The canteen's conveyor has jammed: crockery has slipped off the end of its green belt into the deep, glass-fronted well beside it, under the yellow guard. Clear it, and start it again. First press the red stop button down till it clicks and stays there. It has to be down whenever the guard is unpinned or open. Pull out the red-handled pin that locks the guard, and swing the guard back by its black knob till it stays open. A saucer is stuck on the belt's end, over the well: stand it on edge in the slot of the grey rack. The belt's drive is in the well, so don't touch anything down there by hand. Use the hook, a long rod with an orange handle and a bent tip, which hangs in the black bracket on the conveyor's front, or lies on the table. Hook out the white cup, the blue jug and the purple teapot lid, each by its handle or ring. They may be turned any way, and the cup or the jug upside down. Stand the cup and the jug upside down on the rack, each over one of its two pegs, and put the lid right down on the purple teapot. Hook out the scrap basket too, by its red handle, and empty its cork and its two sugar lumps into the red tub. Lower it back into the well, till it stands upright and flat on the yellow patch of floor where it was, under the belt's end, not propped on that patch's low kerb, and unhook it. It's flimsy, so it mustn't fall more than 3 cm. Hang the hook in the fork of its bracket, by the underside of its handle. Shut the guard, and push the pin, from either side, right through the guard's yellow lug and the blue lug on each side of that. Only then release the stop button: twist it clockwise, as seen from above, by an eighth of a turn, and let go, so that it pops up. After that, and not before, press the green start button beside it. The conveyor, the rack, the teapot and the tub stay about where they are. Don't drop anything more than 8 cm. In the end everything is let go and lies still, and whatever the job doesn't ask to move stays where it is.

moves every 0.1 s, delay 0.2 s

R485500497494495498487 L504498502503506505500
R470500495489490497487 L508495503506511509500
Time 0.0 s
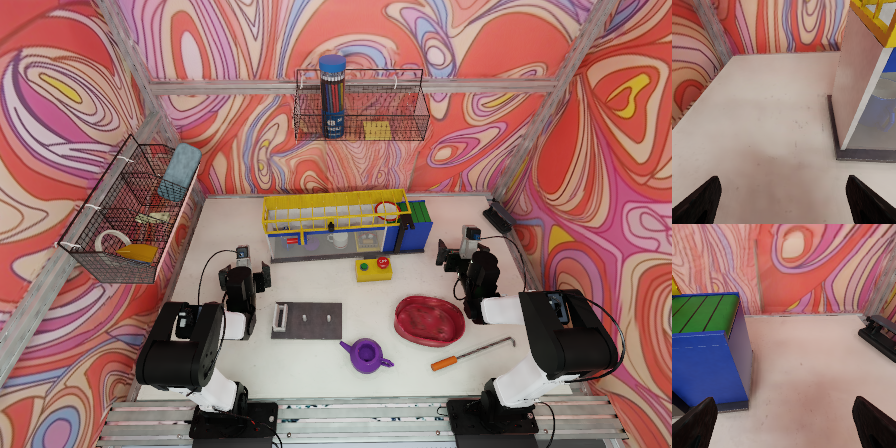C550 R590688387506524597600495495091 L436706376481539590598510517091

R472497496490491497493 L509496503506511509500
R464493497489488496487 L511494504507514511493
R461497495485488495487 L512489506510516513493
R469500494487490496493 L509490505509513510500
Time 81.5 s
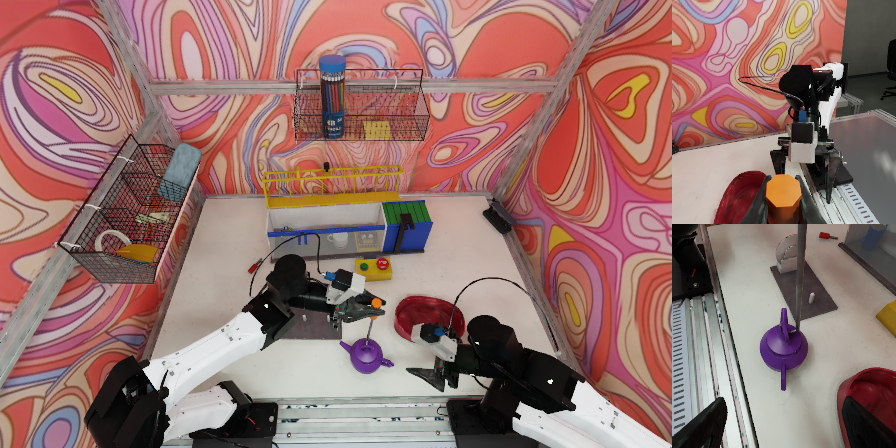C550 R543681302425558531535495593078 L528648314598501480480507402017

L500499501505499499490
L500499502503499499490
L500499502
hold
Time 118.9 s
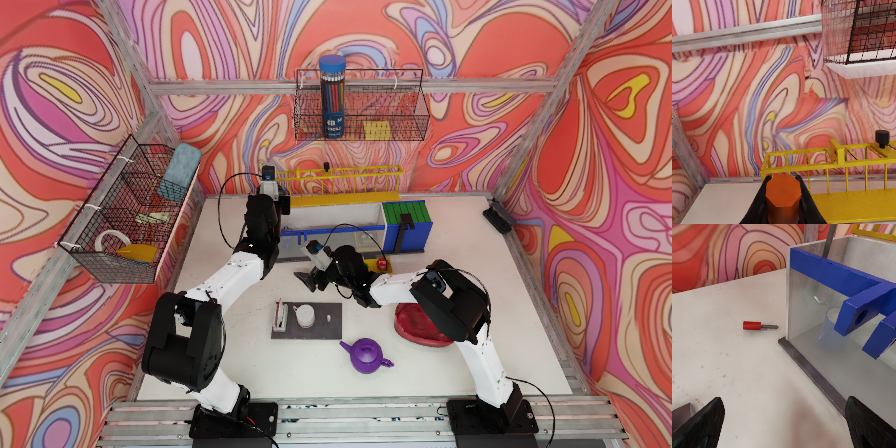C550 R477700374420533550552495585082 L460647407494500600599511506017

L500523500
L500520500
L500515500
L500513500
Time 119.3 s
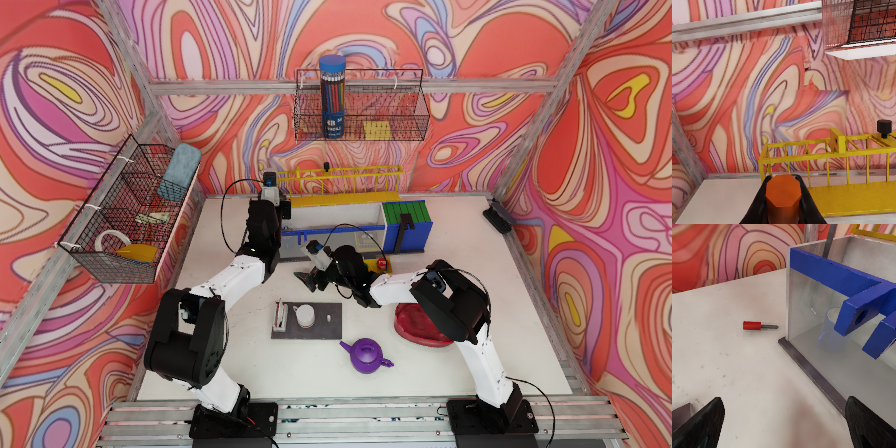C550 R477700374420533550552495585082 L460652406494501600599511506017

L500512499
L500514500
L500517500
L500517500
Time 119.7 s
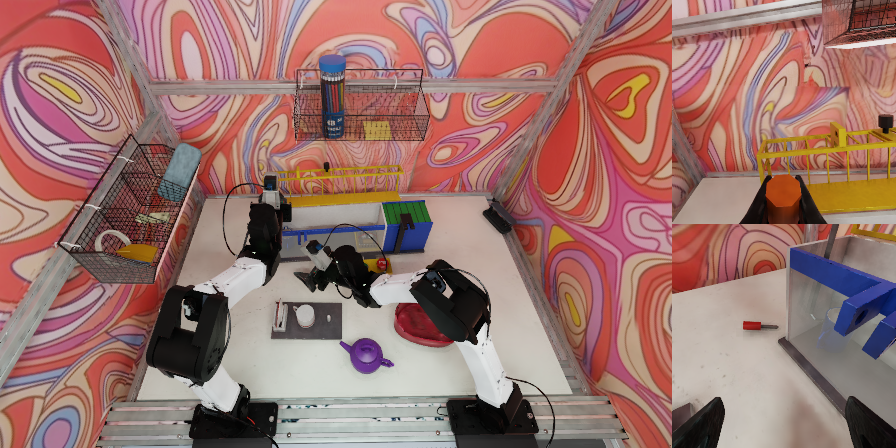C550 R477700374420533550552495585082 L460655407494500600599511506017

L500515499
L500511499
L500508499
L500507499
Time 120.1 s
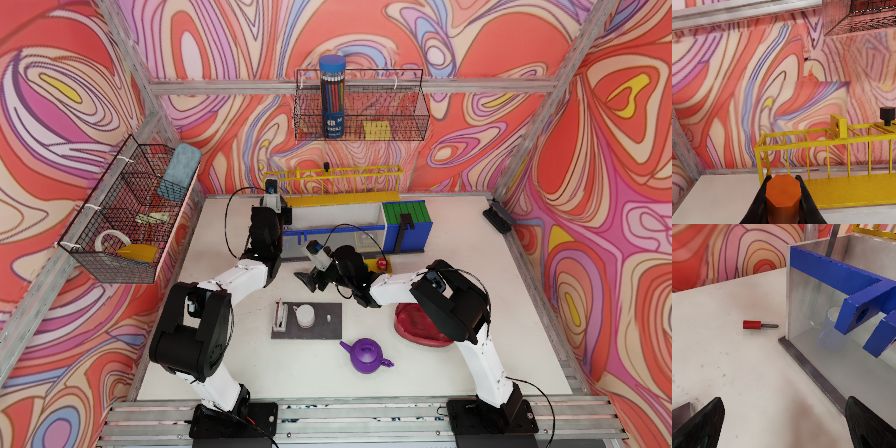C550 R477700373420534550552495585082 L460658407494500600599511506017

L500508499
L500508500
L500505500
L500501500499500498490
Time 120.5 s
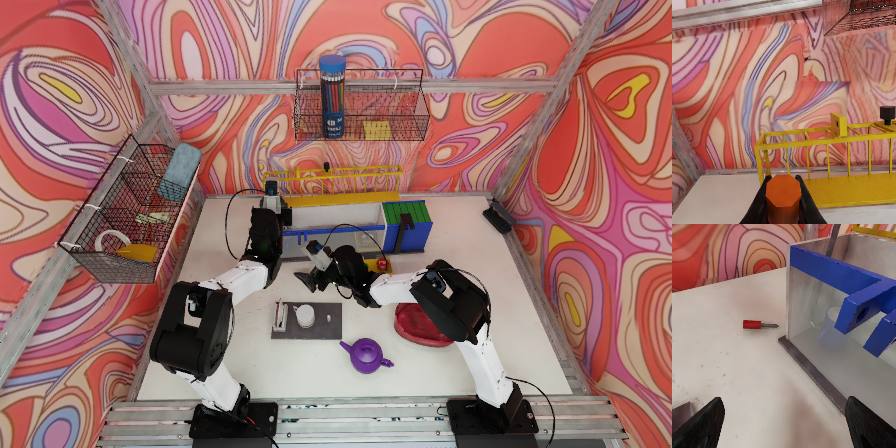C550 R477700373420534550552495585082 L460659406494500600599511506017

L500499500500500496490
L500499500500500494490
L500499500500500492490
L500499500500500491490
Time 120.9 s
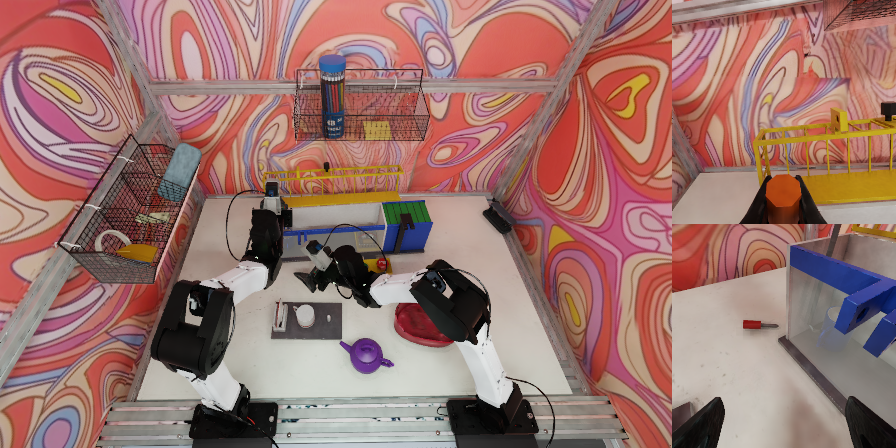C550 R477700373420534550552495585082 L460660407494500600599510506017

L500499500500500491490
L500499500500500493490
L500499500500500496490
hold
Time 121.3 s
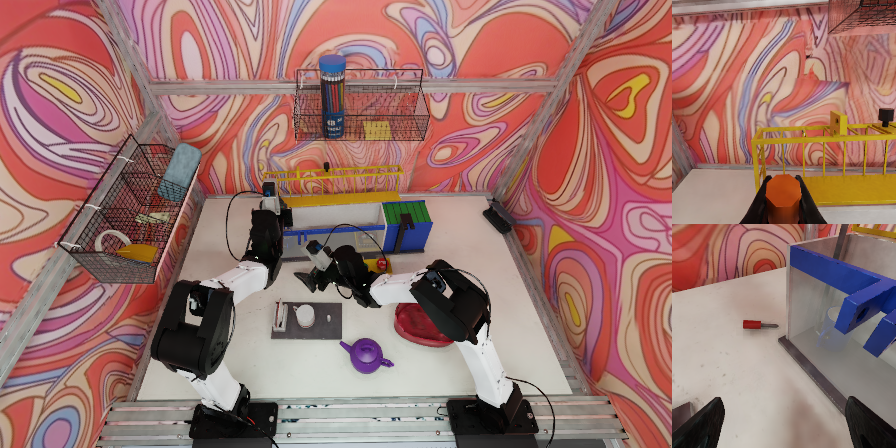C550 R477700373420534550552495585082 L461660407494500600600503506017

hold
hold
hold
hold
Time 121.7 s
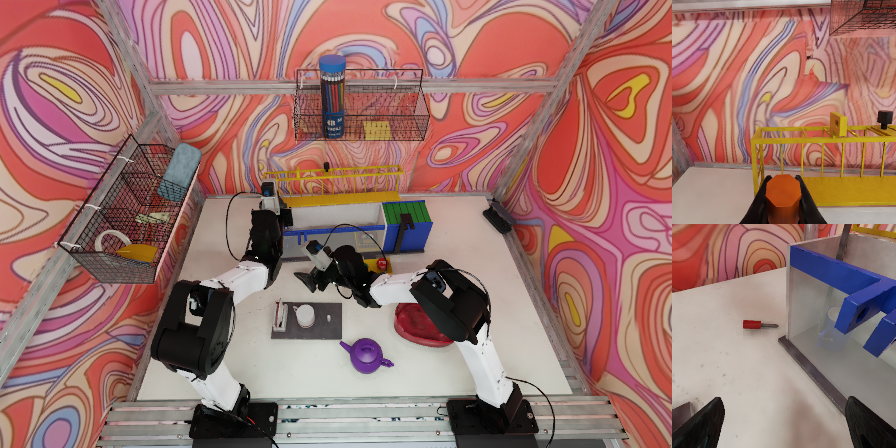C550 R477700373420534550552495585082 L461660407494500600600501506017

hold
hold
R509494490500502500500 L500495500
R518487480 L500491500
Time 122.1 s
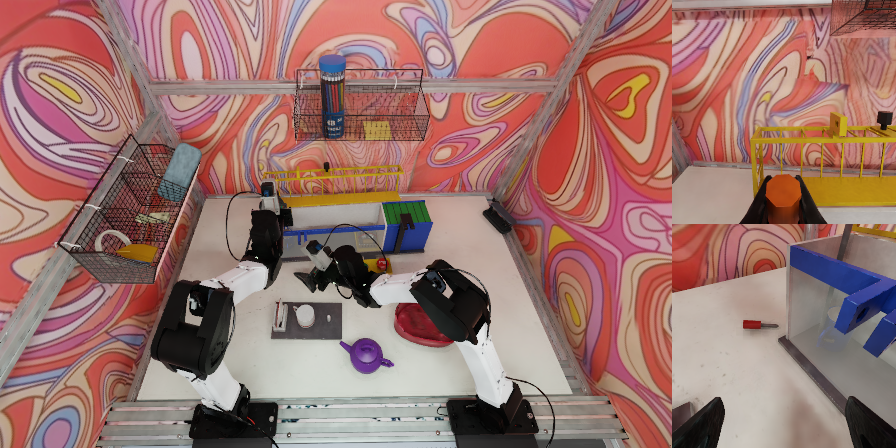C550 R477700373420534550552495585082 L461660407494500600600500506017

R527479471501503501500 L500486500
R519466480504503504500 L500483500
R515454480506504507500 L499478500
R516455478506504507500 L499474501503500499490
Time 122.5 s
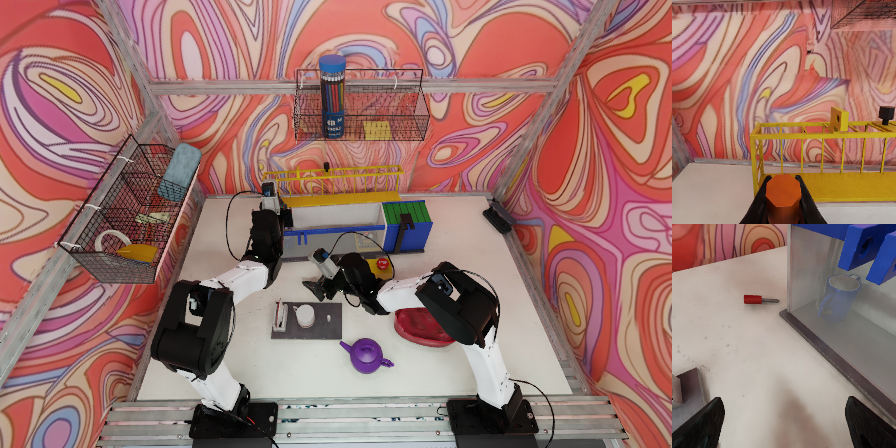C550 R483705369423540550553496585082 L461661407494503600600500506017

R524461471505504506500 L498470501503500499490
R518466479505503505500 L498471501504500499490
R517465479506506506500 L497470503504500499490
R519466476506508507500 L496470505503500499490
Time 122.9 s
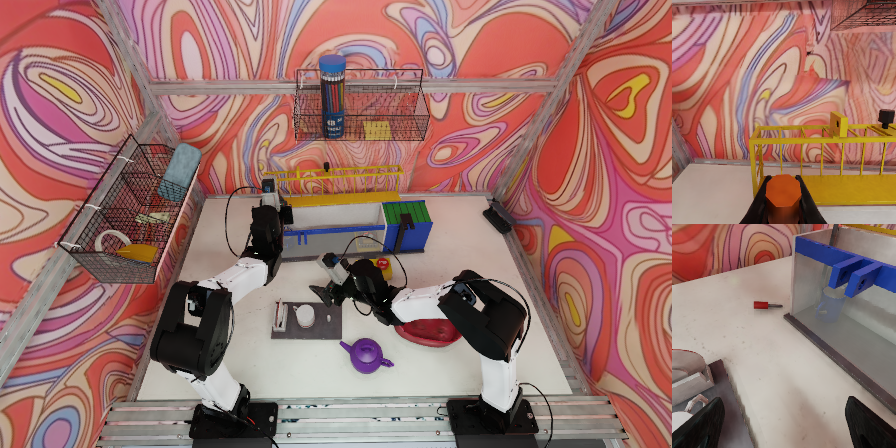C550 R490696360424537553556495583082 L461659408494504600600501506017

R523467470506510506500 L495468508503500499490
R518466473508515509500 L496458509503500499490
R513467478511521511500 L497451510503500499490
R509475484511524511500 L500439507505500499490
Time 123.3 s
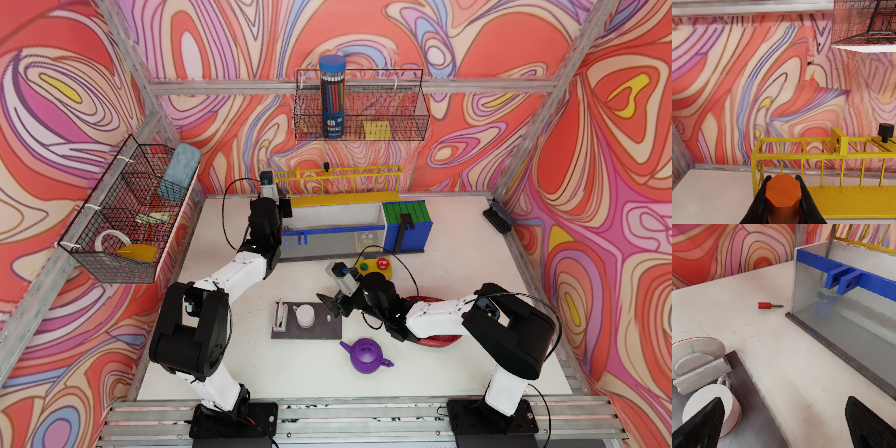C550 R495691351426534559560493579082 L460655410494504600600500506017

R508480491511525511500 L501432503507500499490
R509479500510523511500 L501435500508499498490
R509485501509523510500 L501437496506499499490
R509489499508523509500 L501440494504499499490
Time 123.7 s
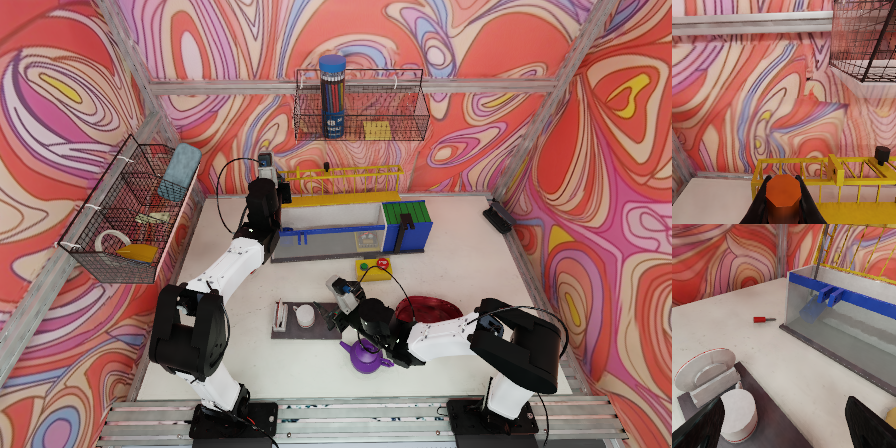C550 R494686343435523573573490568082 L461643413494505600600501506017

R507490497508521509500 L500444493503498499490
R504487498508522510500 L500441492504498499490
R501483500509523511500 L501442491503498499490
R500481500509521511500 L500448491503498500490
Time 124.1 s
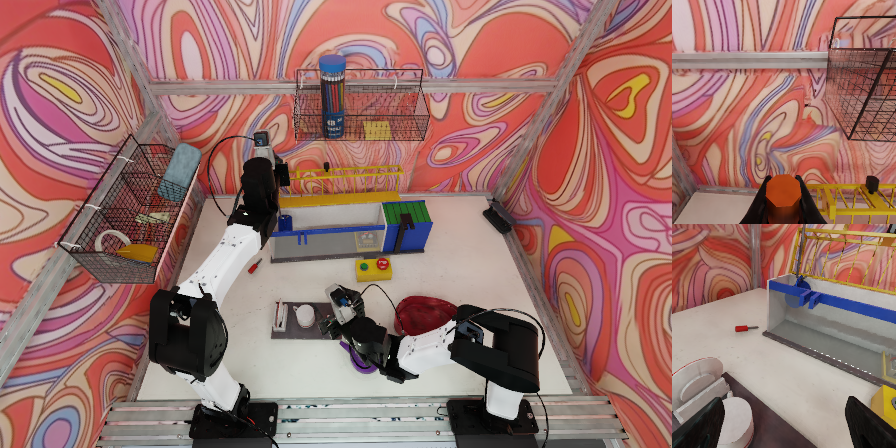C550 R494688342447516583583488555082 L461631414493504600600500507017

R494483506509521510500 L501449488502498500490
R489485512509522510500 L502455486501497500490
R488487513507519509500 L502464487
R484489516505514506500 L503477479500497500490
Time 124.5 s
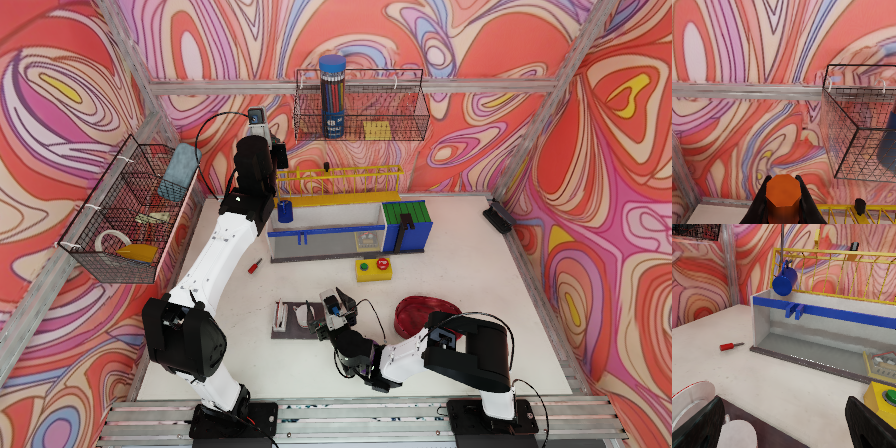C550 R492686341462506592592490539082 L462615412493501600600499507017

R482489521504511504500 L503491472499496501490
R474489527504509504500 L503496464499496501490
R481495520502506501500 L500489466501496500490
R483499524502506499500 L497482463504496499490
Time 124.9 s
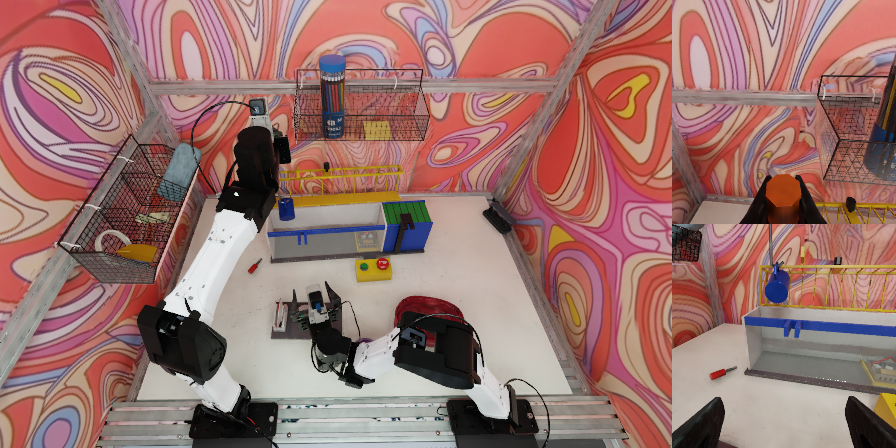C550 R484684347476497597597495524082 L464608408491502600600499509017

R480500526501506498500 L496482462505495499490
R471500531501506498500 L498488458504495499490
R480502523501504497500 L499488468504496499490
R492504513500503496500 L497496469504496499490
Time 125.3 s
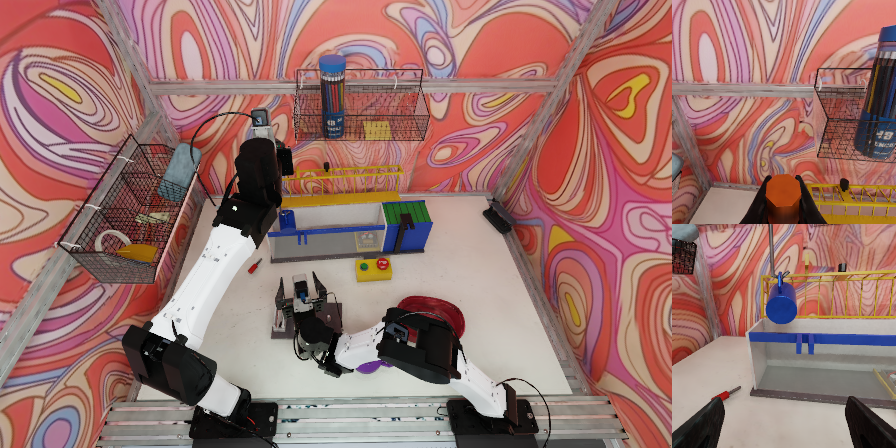C550 R474681355482493598598500518082 L466609397490504599599501510017

R500505505499502495500 L496504472503495499490
R500503502499501496500 L497510472503495500490
R500501503 L497499479505496499490
R500500502 L494494483506496498490
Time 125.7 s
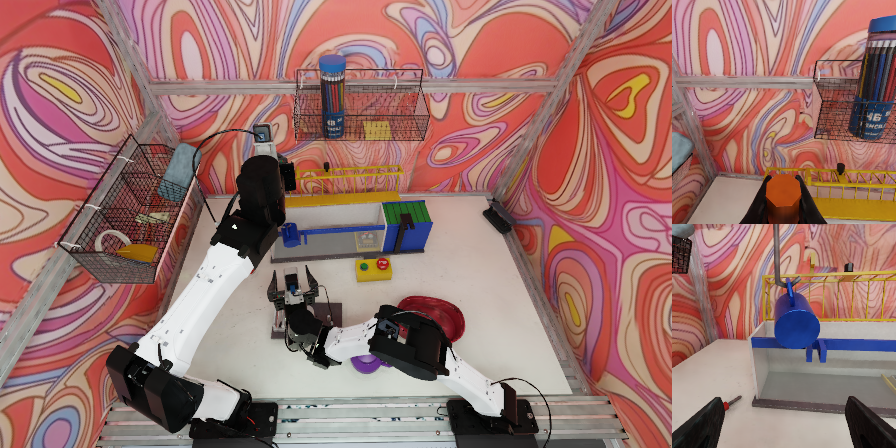C550 R470682359484493598599499516082 L468612389488506599599502512017

R501499502 L493492486507497497490
R501499502 L495495486507497497490
R501499502 L496495487506498498490
R501498502 L497494489506498498490
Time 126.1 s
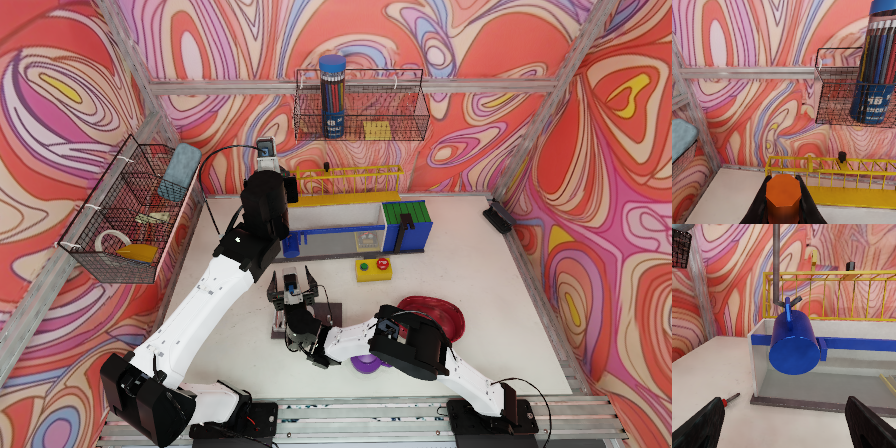C550 R470683359484494598599497516082 L468616385486506599599502513017

L496492489506498498490
L496492489506498498490
L496492489506498498490
L496490490506498498490
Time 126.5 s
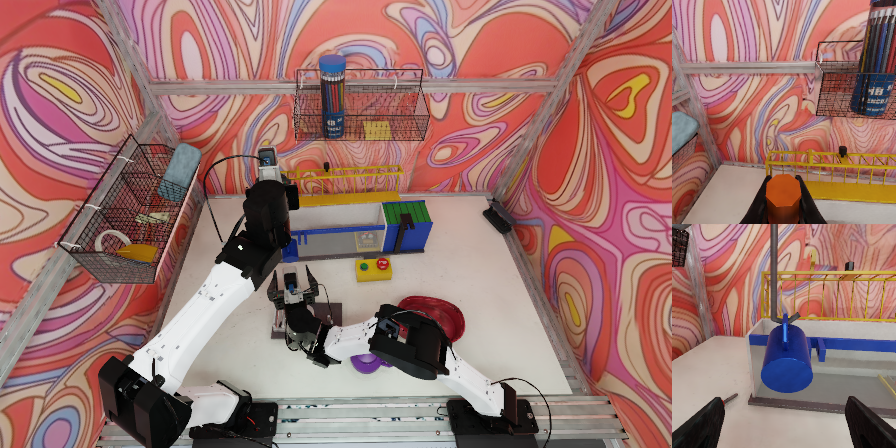C550 R470683360485494599599496515082 L468620383486506599599502514017

L496489492506498498490
L496487493506498498490
L496486494505499498490
L496486494505499498490
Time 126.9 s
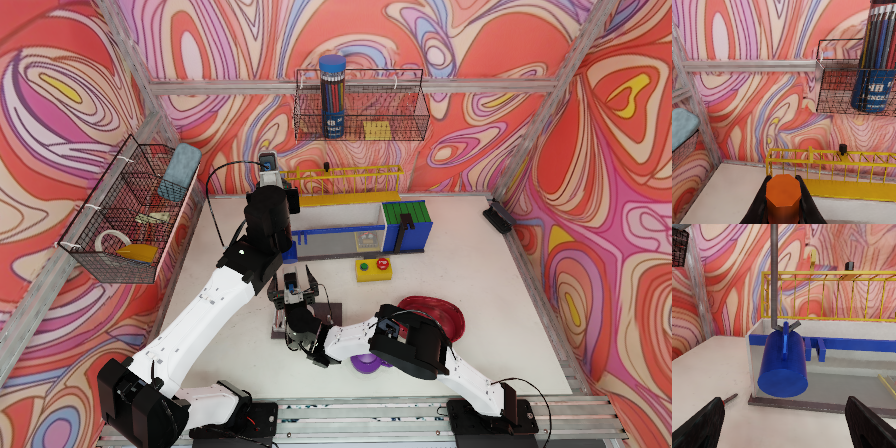C550 R470683360485494599599496515082 L468622382485505599599502515017

L496486494505499498490
L496487494505499498490
L498492496503499499490
L499497498
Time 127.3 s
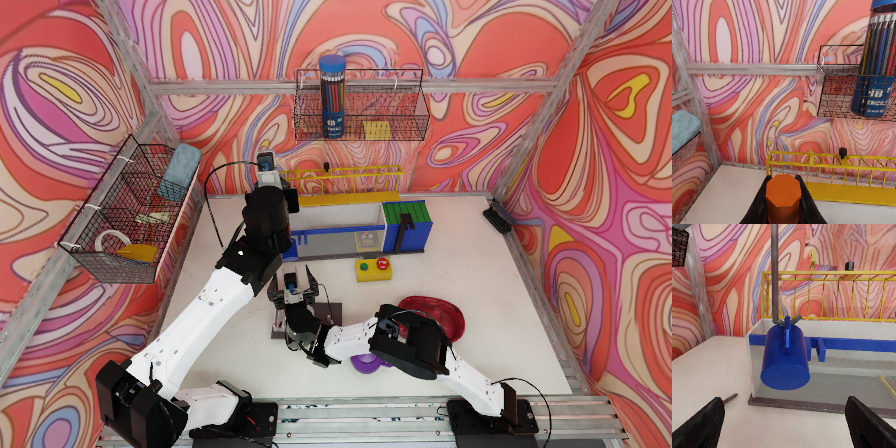C550 R470683360485494599599496515082 L467619381485503599599500515017

L501502501
L501504502
L501504502
L501504502
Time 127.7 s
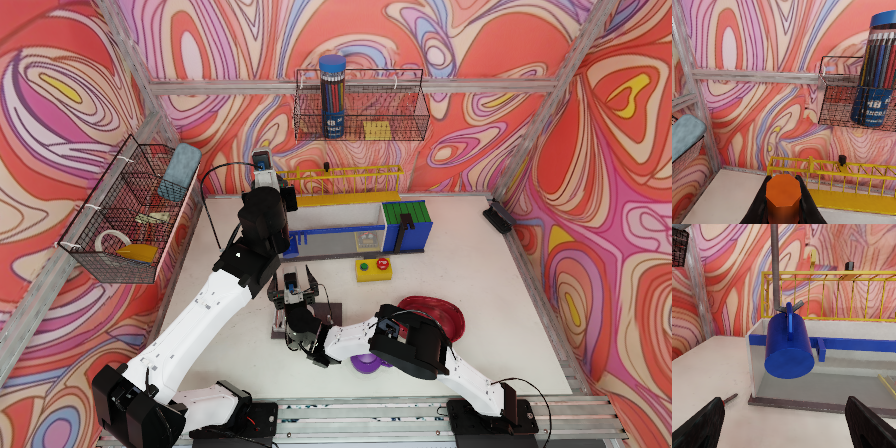C550 R470683360485494599599496515082 L467617380484500599599498516017

L501503502
L501503502
L501503501
L501503501
L501503501
R499497510500498502495 L501503501
R498495520500496502495 L501503501
R497494526500496502494 L501503501
R495495527500496502500 L501502501
R492498516500496501500
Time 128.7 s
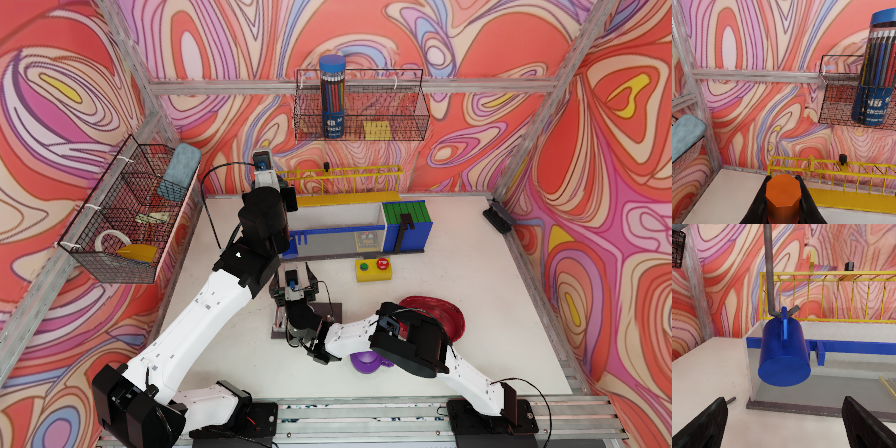C550 R471682362485494599599496515077 L467617380484500599599499516017

R490502511500496500500
R490508509499496499500
R490510510499497498500
R493515509498497497500
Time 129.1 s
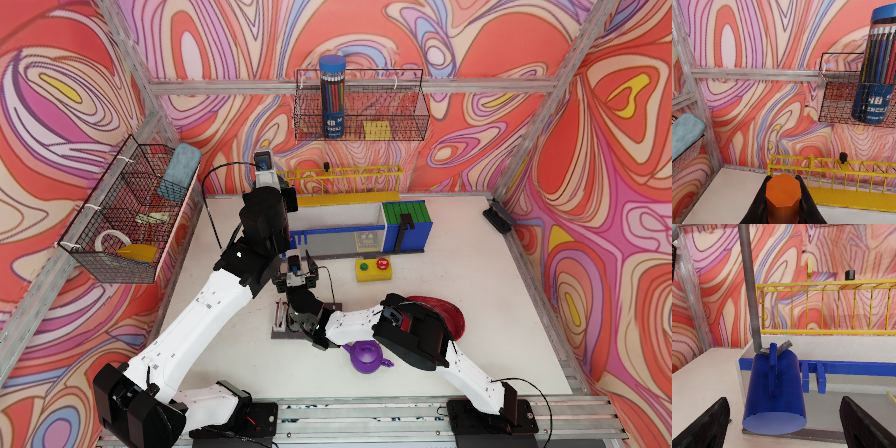C550 R471677370484492598599500516074 L467618381484501599599499516017

R494518509498498497495
R494519508498498497495
R493518509498498497495
R493517510498498497500
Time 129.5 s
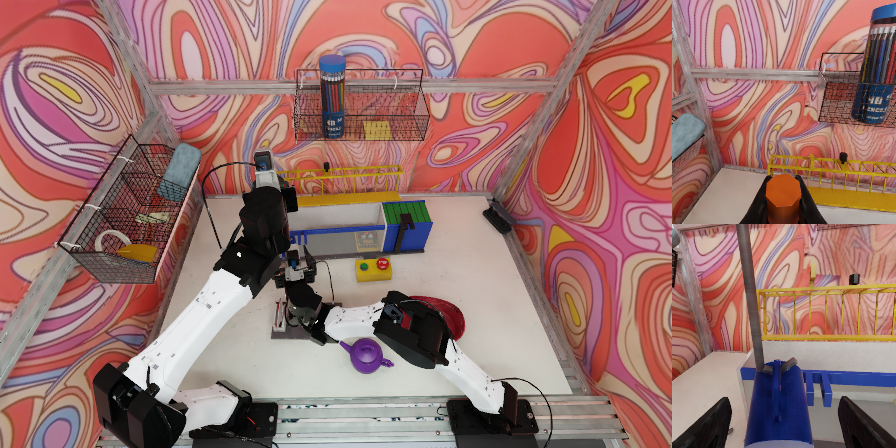C550 R470676372483491598599500517071 L467618381484501599599499516017

R494517509498498497500
R495517506498498497500
R495518503498498497500
R495518501498498498495
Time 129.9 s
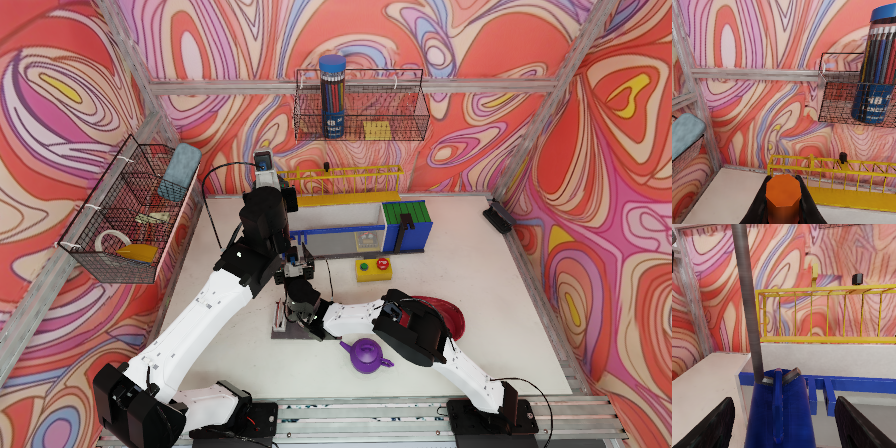C550 R469676375483492598599500517068 L467618381484501599599499516017

R495517501499498498495
R495517501499498498492
R496515501499498498492
R498508501499499499492
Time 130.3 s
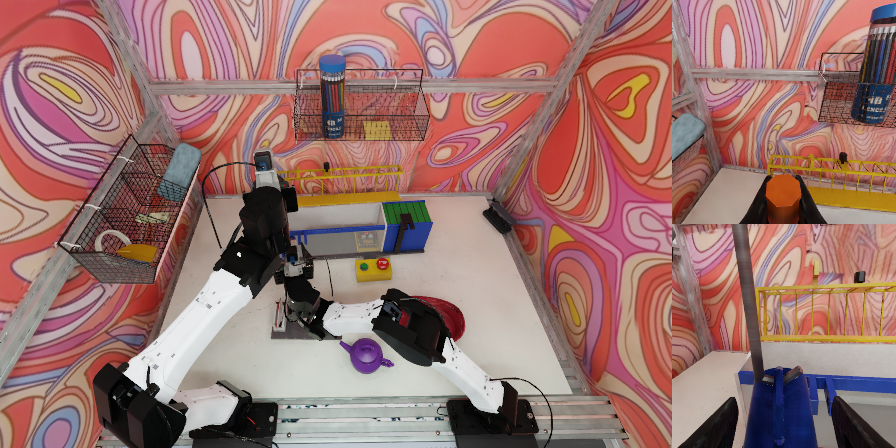C550 R469677375483492598598500517062 L467618381484501599599499516017

R500500501500500500492
R500498500500500501492
R501498500500500501492
R500498500500500501492
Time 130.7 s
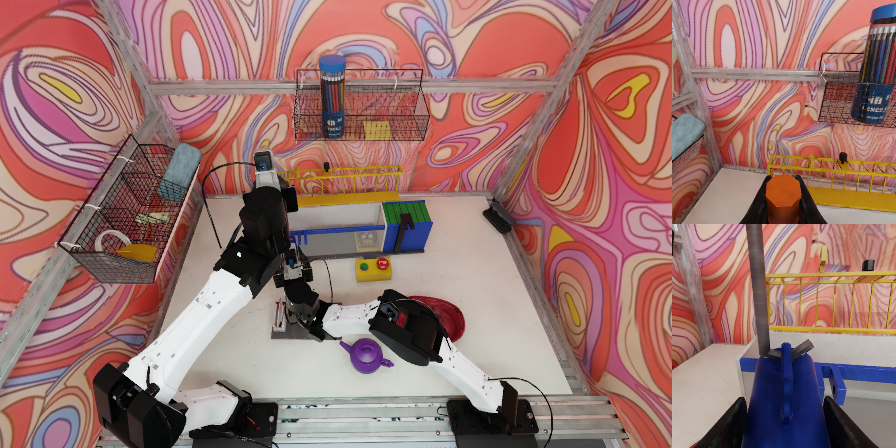C550 R468681375481494598598498519050 L467618381484501599599499516017

R500498500500500500492
R501498500500500500495
R501498500500500500495
R501498500500500500506
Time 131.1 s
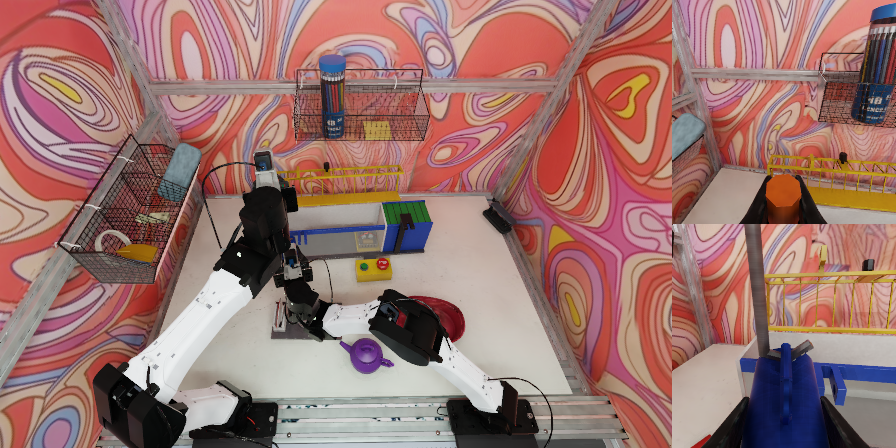C550 R468681375481494598598498519046 L467618381484501599599499516017

R501498500
R501498500
R501498500
R501498500
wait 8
R504497501502503492500
R507495502504505484500
R507495501504505485500
R508494501504506483500
